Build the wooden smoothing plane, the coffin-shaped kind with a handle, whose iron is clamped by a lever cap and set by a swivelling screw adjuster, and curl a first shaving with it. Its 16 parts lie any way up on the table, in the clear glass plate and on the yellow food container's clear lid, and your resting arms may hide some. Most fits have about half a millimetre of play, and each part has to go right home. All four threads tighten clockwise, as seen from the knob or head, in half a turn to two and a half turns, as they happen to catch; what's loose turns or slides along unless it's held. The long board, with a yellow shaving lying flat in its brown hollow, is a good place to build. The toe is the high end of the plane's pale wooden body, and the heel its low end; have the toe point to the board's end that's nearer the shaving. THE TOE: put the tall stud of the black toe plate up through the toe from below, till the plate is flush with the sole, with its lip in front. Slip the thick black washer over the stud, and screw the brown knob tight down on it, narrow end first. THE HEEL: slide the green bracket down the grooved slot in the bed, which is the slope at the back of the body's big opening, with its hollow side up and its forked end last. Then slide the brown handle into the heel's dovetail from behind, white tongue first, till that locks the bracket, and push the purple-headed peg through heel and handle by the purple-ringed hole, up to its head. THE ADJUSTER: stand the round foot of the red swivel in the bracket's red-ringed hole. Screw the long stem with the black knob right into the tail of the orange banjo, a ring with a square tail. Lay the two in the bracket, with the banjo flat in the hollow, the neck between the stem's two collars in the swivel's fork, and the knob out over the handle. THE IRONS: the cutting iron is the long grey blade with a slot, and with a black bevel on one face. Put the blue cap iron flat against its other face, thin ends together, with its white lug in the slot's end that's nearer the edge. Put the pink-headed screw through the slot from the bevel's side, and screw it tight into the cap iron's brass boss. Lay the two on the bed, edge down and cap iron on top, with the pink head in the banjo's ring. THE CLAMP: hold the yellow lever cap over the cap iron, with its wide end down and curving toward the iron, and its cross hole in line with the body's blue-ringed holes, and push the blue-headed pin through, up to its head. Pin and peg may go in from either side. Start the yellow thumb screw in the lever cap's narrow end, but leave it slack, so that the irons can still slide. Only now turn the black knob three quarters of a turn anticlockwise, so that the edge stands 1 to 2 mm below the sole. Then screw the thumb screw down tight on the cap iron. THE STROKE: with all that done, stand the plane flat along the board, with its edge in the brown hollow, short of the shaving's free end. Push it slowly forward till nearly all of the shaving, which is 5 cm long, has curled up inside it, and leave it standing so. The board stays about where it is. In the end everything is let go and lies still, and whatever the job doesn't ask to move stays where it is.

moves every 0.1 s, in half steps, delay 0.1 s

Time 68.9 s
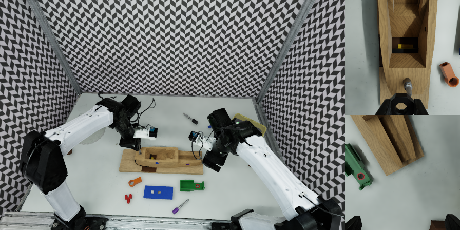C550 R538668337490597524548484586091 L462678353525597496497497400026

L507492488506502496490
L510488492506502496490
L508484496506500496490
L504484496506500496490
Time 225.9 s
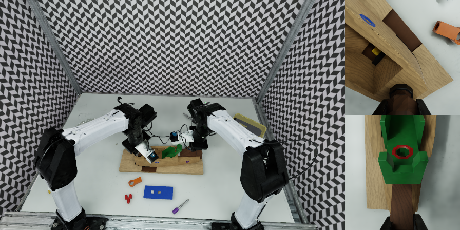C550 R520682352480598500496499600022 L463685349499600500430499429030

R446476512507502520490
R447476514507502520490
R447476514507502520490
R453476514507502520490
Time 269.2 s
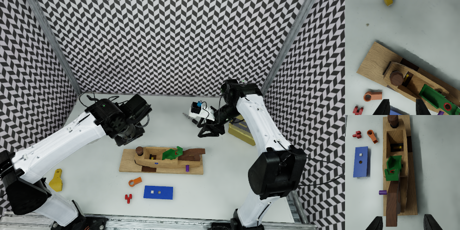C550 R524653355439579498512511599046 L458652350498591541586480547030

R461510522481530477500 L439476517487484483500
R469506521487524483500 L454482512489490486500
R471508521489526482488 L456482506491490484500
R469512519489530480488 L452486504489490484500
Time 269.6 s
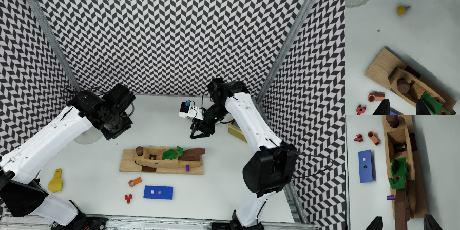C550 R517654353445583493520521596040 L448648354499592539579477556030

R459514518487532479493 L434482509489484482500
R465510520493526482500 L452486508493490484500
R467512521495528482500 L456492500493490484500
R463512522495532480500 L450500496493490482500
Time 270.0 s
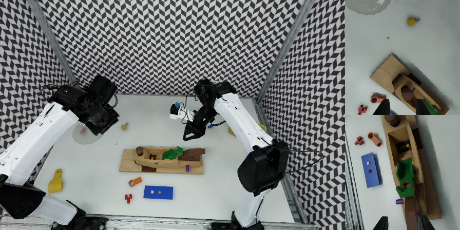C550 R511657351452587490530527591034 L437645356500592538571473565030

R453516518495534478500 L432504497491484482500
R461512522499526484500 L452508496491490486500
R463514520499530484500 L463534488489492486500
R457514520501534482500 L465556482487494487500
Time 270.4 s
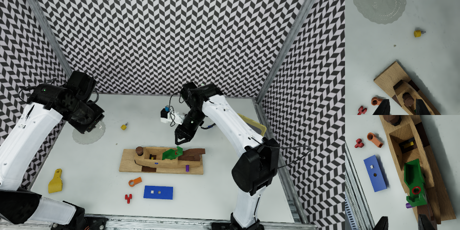C550 R504660347460591486540531586034 L426643356500593538561470573030

R447516516501536480500 L451568480487488485500
R434520507503536480500 L463572484491490486500
R436522507505540480500 L483578487493496488500
R438522509507542480500 L495588486491500488500
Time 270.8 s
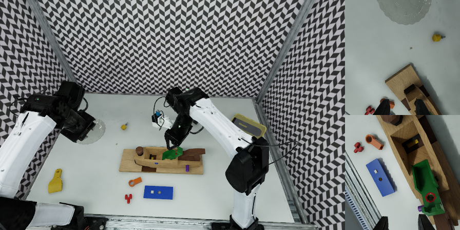C550 R495664342470594485553529580034 L417654350499595530553475581030

R457514522511536487500 L502562498495502488500
R451518518513538487500 L504550502500502490500
R444520510515540485500 L510544502502504490500
R438524505513540485500 L510548496500504492500
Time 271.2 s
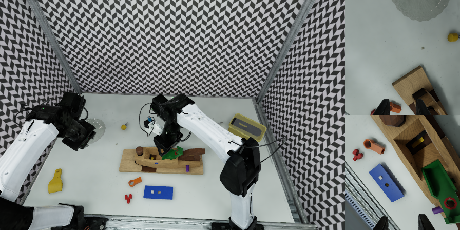C550 R489667338478597488565524572034 L415663347500596527552477582030

R430530493513540485500 L510536500500504492500
R430530495517546487500 L510522508500504492500
R432524497522546489500 L510514510502504492500
R430524491524548491500 L510514508500504492500
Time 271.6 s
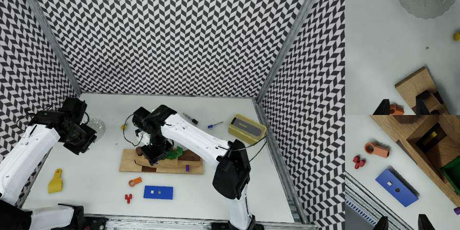C550 R480672329487599491576516563034 L415665346500596527552477583030

R431528487524548493500 L510514506500504492500
R429528487526548493500 L510514504500504492500
R431530483526548497500 L508514502498504494500
R433530479528548499500 L504508502
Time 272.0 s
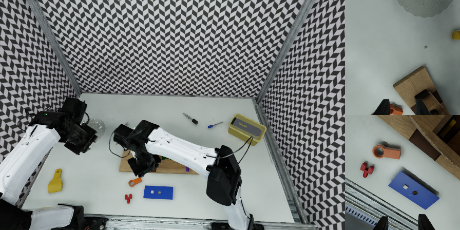C550 R472677319495600497585506552034 L416667347502596527552476582030

R431528477530550503500 L502504502
R448518496526540505500
R450526494526540505500
R450530490528540507500
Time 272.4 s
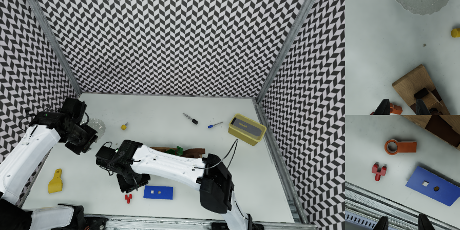C550 R465681310498600505592500540034 L417667347504596527553475581030

R443536476530542509500
R453530484526534509500
R456538490525532511500
R460540502525532513500
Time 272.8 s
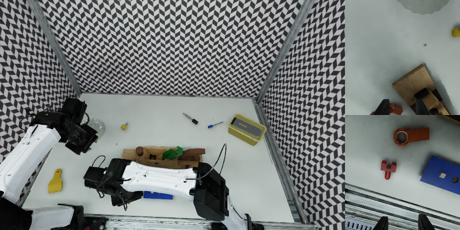C550 R461685301499599512596497529034 L417667347504596526553476581030

R460544504525532513500
R458542502523528513500
R458534502521522513500
R465530516519518513500
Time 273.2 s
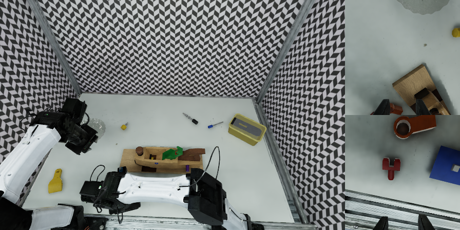C550 R459691298500598517598496520034 L417667347504596526553476581030

R471526527519516511500
R475526533516514509500
R475524533514512509500
R475524533514510509500
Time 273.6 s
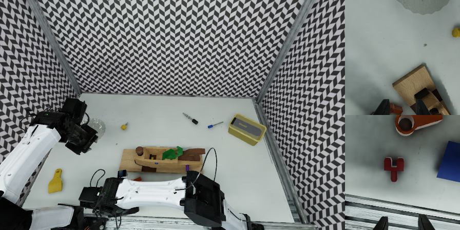C550 R458695298500598519599497517034 L417667347504596526553476581030

R477524533514510509500
R477524533514510509500
R477518533514510509500
R477512533514508509500
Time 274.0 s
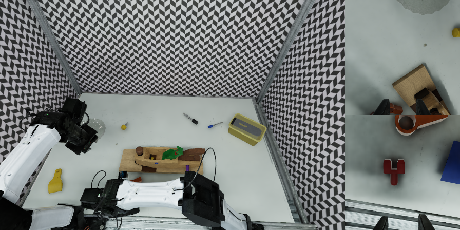C550 R458697298500598519599497516034 L417667347504596526553476581030

R477508531514508507500
R479506531512508507500
R479506531512508507500
R479504531512508507500
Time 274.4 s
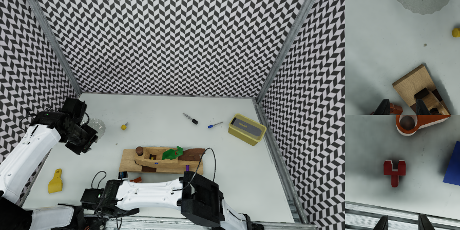C550 R457698298499598520599497516034 L417667347504596526553476581030

R481502525512508507500
R485498519508506506500
R489494513506504506500
R492494508
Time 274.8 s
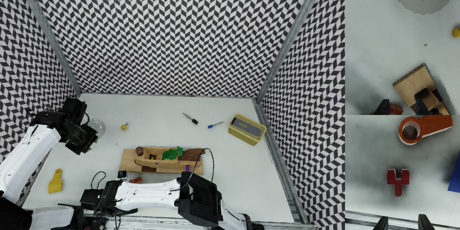C550 R456699300498597525599499513034 L417667347504596526553476581030

R494494504
R498494502
R498496500
hold
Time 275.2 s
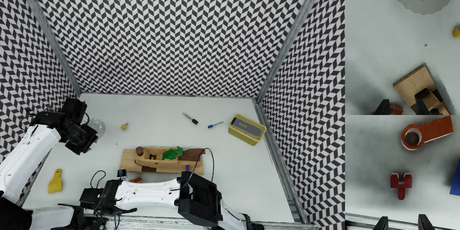C550 R455699301497597526599500513034 L416667347504596526553476581030

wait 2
R500512506500502500500
R499524514
R497528514500504500500
R501534512
R502536506
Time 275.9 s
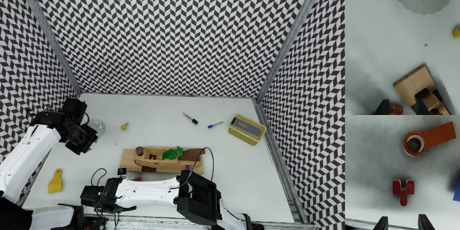C550 R454700304496596526599501511034 L416667347504596526553476581030

R504528502
R508530502
R510534502
R512536501
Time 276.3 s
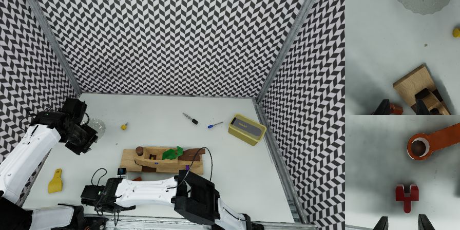C550 R453702304495596526599503510034 L416667347504596526553476581030

R512538501
R512536501
R510534502
R510528502
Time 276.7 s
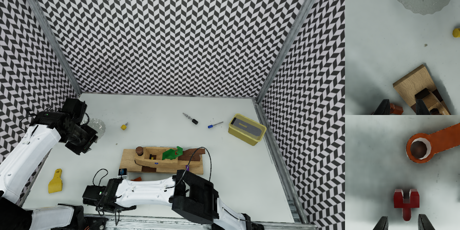C550 R453705305495596526600503510034 L416667347504596526553476581030

R512524499
R512520497
R514520497500496494500
R514520497500496494500
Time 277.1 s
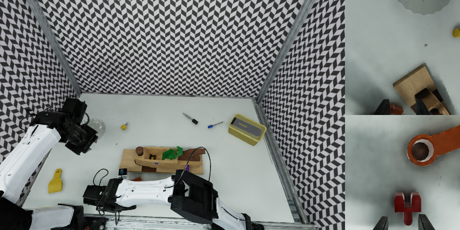C550 R452705305495596527600503509034 L416667347504596526553476581030

R514520497500496494500
R510514498
R504508498
R502504500
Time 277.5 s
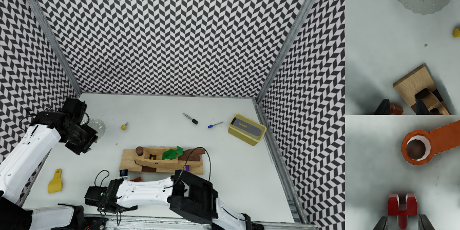C550 R454707305496596526599501511034 L416667347504596526553476581030

hold
R502502500500500500466
R502502500500500500466
R502500500500500500488
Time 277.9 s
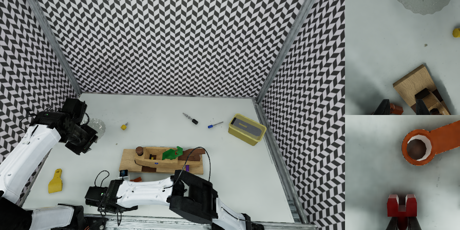C550 R454708305496596526599501511010 L416667347504596526553476581030

R502500498500500500491
R502500498500500500491
R502500498500500500491
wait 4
R502490498
R500482498
R502454500
R500428502
R505408522496486506491
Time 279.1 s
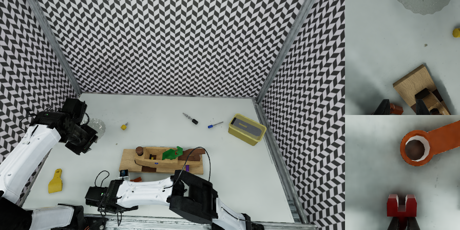C550 R455707305499596526599498511010 L416667347504596526553476581030

R508396542497474512491
R512406544495474512491
R518410547497466514491
R522422543497456514491
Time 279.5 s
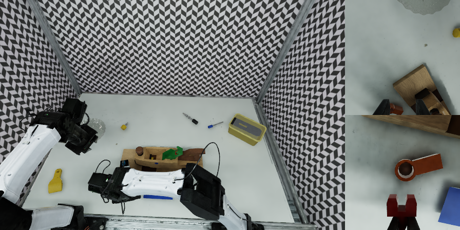C550 R457696314493596526598502520010 L416667347504596526553476581030

R530428545499448516491 L512502503500508496500
R522422551501446522491 L522502505500514492500
R516418553507444526491 L540504508499528486500
R512418550511442528491 L557504512501540480500
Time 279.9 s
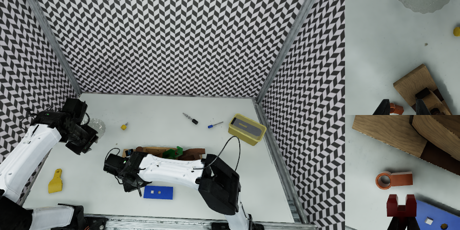C550 R466690322486596522591504540010 L418668347506597524555476580030

R514424541515442527491 L567502513503546476500
R514426541517442527491 L575498515507550474500
R514426539521444527491 L579494515509552472500
R512426540525444527491 L581492514509554470500
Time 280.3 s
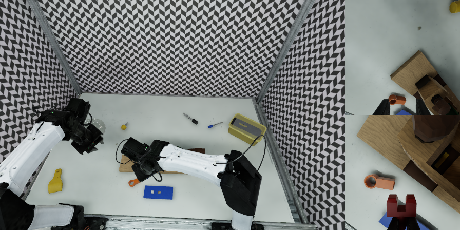C550 R473684330474594523579507561010 L425669348519596521567472568030

R514426537529444527491 L581490514511554470500
R514426535531446527490 L583486514513554467500
R513428533535448524490 L583480514517554467500
R513428531537448524490 L583476514518552465500
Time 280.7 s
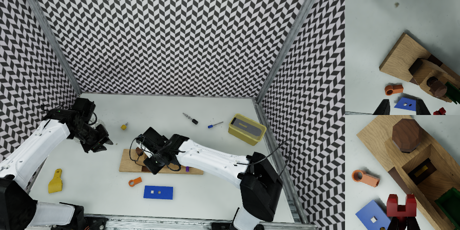C550 R481679337465590527563502577010 L434671348535593515577463551030

R513428529539448522490 L583474512520552465500
R515428529541450522490 L581472512520550463500
R515428525543452520490 L581470510522550463500
R515430523545452520490 L580468508522550461500
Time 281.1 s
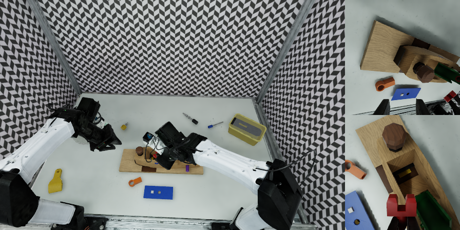C550 R489676341456584532547491588010 L443670349549586510581450532030

R507434518543458518490 L580464506524550461500
R499438514537464518490 L580462506524550459500
R484442509527472517490 L580460504526548459500
R478448505519480517490 L578456505528548457500
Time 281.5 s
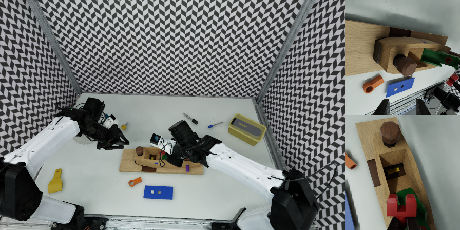C550 R493673343450579536534479592010 L452670349562578503577438513030

R476452503515486517490 L578452503530546455500
R478454501511490518490 L576452501530544453500
R480454501509492518490 L576452499530544453500
R480454501509494518490 L576452495530544453500
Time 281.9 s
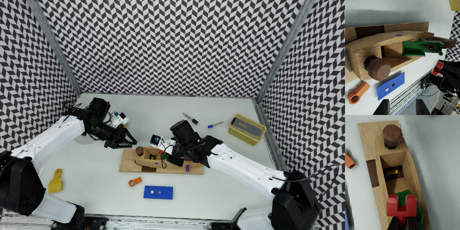C550 R492672343448578536530477593010 L461667349574567497566426492030

R482458503507494516490 L558460495524534463500
R486470503504496510490 L554462496522530463500
R492484502502498506490 L550462494520526465500
R494488504 L550466492519526467500
